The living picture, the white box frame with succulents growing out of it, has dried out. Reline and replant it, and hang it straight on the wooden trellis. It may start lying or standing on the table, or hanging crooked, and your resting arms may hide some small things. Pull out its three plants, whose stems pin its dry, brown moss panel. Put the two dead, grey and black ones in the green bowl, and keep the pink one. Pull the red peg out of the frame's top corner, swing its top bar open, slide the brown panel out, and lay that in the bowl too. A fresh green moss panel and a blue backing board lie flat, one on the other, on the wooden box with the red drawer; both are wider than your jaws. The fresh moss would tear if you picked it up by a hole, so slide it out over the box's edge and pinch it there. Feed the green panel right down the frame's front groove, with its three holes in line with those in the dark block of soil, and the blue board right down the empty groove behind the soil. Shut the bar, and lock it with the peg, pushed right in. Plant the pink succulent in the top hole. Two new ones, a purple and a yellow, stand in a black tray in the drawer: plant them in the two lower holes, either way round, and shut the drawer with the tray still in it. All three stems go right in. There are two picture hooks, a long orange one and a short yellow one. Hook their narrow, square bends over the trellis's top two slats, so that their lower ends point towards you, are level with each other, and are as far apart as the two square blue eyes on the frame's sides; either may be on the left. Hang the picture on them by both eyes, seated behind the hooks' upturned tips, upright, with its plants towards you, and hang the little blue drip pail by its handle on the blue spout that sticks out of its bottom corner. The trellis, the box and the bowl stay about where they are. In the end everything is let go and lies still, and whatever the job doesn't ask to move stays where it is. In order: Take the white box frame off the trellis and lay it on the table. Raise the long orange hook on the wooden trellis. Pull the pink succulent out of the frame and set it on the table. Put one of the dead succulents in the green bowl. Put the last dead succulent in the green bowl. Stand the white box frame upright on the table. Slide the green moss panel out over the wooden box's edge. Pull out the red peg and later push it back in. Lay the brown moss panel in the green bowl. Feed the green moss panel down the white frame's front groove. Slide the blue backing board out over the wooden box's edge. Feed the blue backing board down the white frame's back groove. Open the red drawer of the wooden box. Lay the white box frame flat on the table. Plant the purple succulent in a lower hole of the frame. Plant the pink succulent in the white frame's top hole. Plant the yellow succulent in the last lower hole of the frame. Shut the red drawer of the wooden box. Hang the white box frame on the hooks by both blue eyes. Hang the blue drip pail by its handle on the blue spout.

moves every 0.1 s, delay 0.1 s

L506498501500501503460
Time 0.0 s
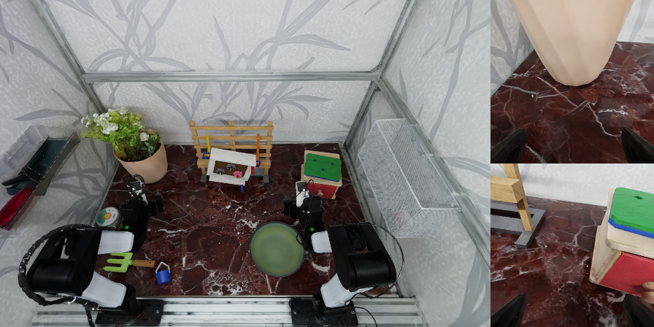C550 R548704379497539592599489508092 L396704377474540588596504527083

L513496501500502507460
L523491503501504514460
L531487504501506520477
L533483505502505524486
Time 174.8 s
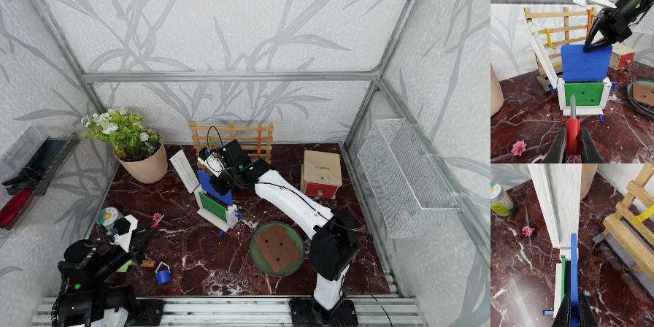C550 R468666371442570541556499583006 L428667328556520580582500443012

R500502500
R501503499
R501504499
R501503499
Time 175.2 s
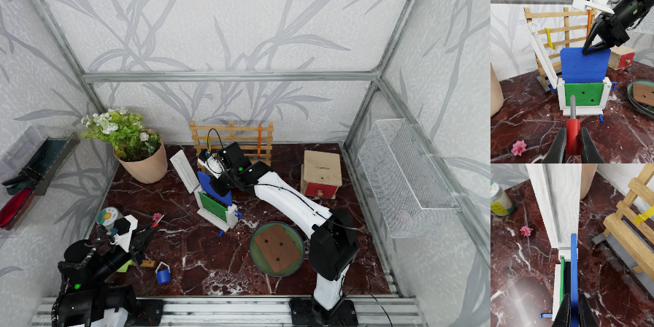C550 R467669371441570541556499583006 L428667328556520580582500443012

R501499499
R501497498
R502496498
R502496498
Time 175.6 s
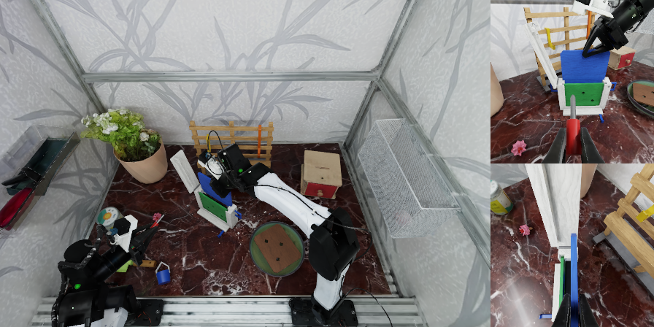C550 R467670371441570541556499583006 L428667328556520580582500443012

R502495499
R501494498
R501494498
R502494499
R501494499
R501495498
R501495499
R501496499
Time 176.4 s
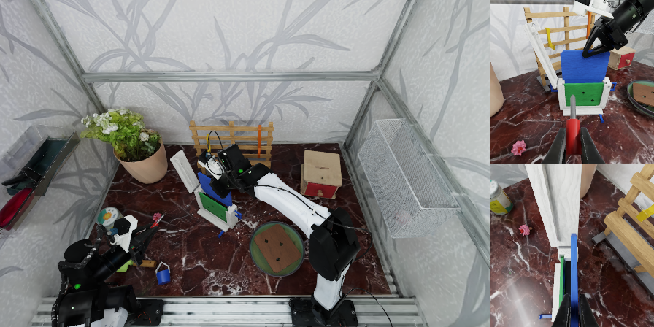C550 R468669371441570541556499583006 L428667328556520580582500443012

R501498499
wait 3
R502505501
R503510503499501500495
R503517503
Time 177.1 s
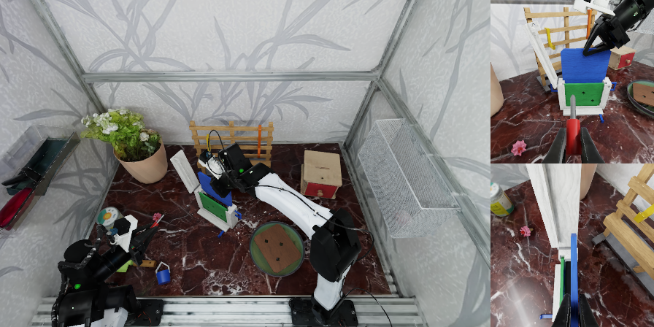C550 R468669371441569542557499582006 L428667328556520580582500443012

R501524503
R500532502
R500537503
R500540503
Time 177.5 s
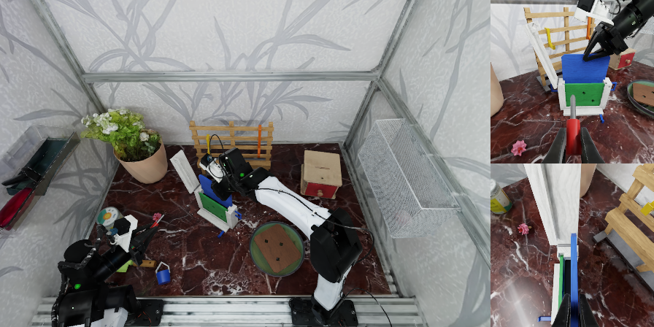C550 R468675371441569542557499582006 L428667328556520580582500443012

R500541503
R499532504
R499531505
R498531505
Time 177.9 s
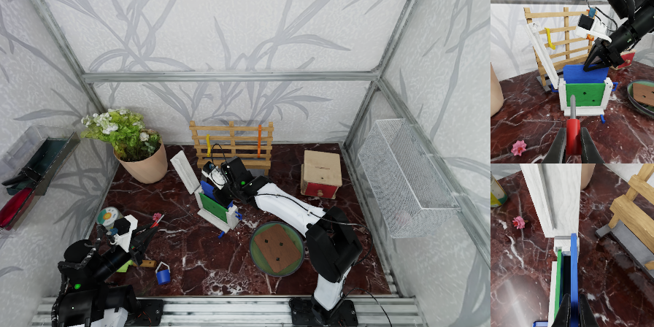C550 R468682370440568542557499582006 L428667328556520580582500443012

R498534505
R498531505
R498531505
R498529505
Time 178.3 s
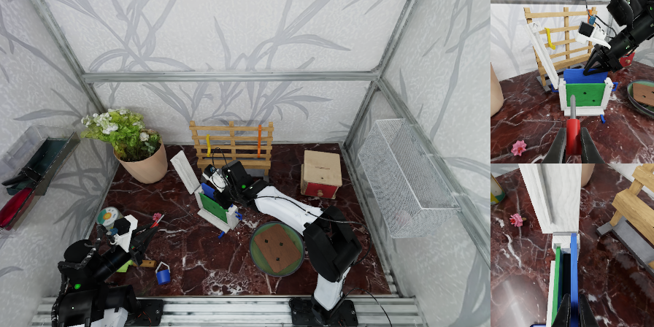C550 R468686370440568542557499582006 L428667328556520580582500443012

R499529505
R499528505
R499528505
R499530505
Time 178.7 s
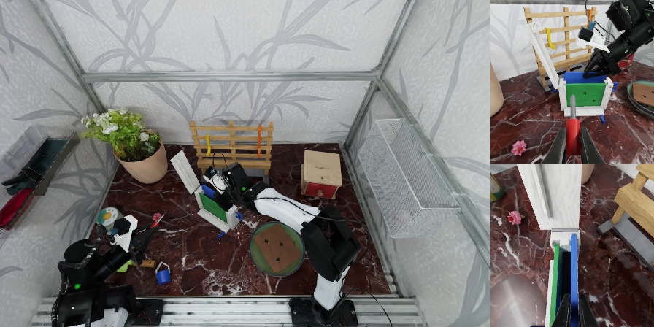C550 R468688370440568542557499582006 L428667328556520580582500443012

R499530505
R499530505
R499530505
R499530505
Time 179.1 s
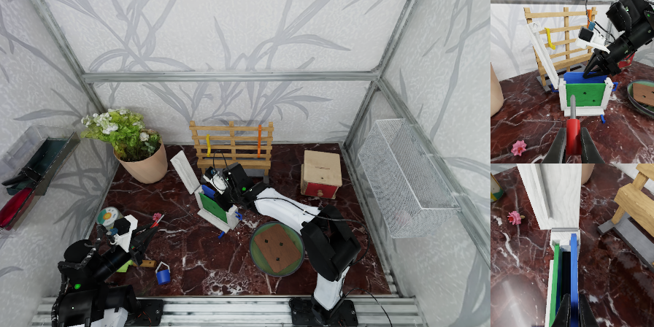C550 R468688370440568542557499582006 L428667328556520580582500443012

R499530505
R499529505
R499529505
R499529505
R499529505
R499529505
R499529505
R499529505
R499529505
R499529505
R500500500500500500495
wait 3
R501507501
R501512502499500499495
R500512501
R500516501
R501519502
R501521502498500498495
R501523502
R501526502498500498495
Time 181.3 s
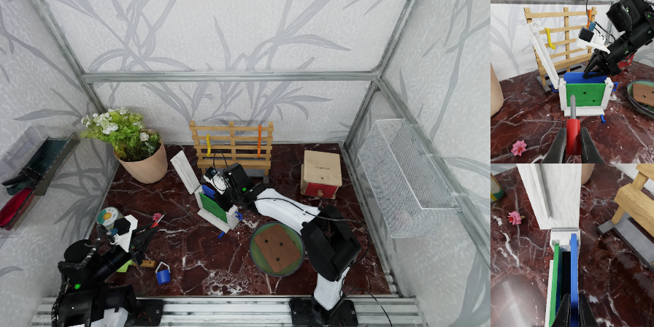C550 R468688370439567542557499582006 L428667328556520580582500443012

R501529503497500497495
R501531503497500497495
R501530503497500497495
R501530503497500497495
R501530503497500497495
R501530503497500497495
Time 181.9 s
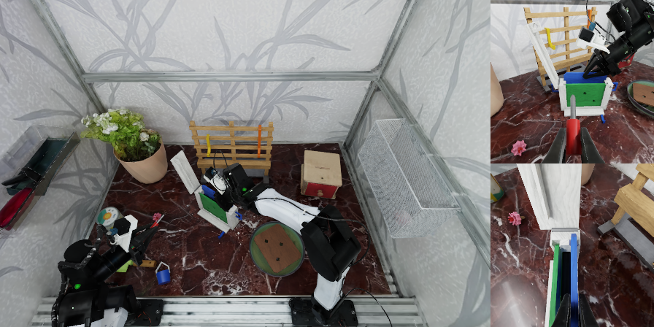C550 R468688370439567542557500582006 L428667328556520580582500443012

R501529502497500497495
R501529502497500496495
R501529502497500496495
R501529502497500496495
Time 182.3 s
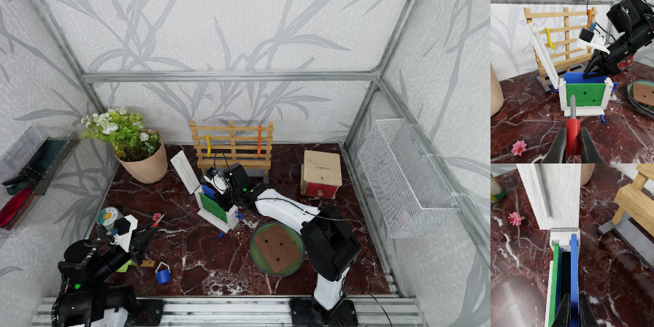C550 R468689370438567542557500582006 L428667328556520580582500443012

R501529502497500496495
R501528502497500496495
R501528502497500496495
R501528502497500496495
R501528502497500496495
R501521501498500497495
R502502501
R503501500
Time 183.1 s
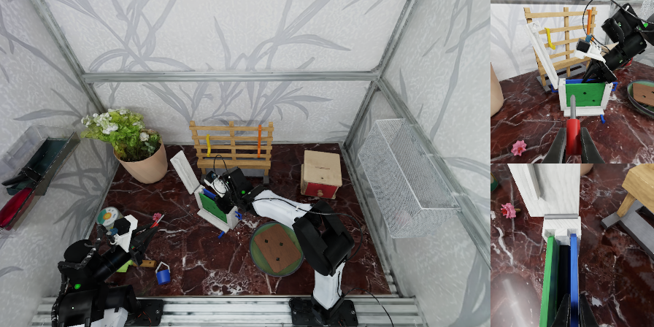C550 R468695371440569540556501583006 L428667328556520580582500443012

R503501500
R503501500
R503501500
R503501499
R502501499
R502501499
R502501499
R502501499
R502501499499500499514
R502501499499500499512
R502500499500500499509
R497497498
